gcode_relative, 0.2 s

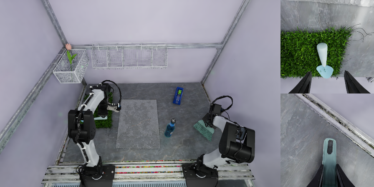R 305 -471 45, 35 -42 -84, -78 -63 -1, 24. L 350 305 116, -1 18 -98, -100 -5 0, 57. Camera -120 53 894, 64 -1 -77, -2 -100 0

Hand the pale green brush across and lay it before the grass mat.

T1 G91 G1 X0.8 Y15.5 Z20.8 A4.4 B1.1 C-0.1 S0.0
T2 G91 G1 X-1.9 Y-14.8 Z4.8 A-3.2 B-1.3 C-0.8 S60.0
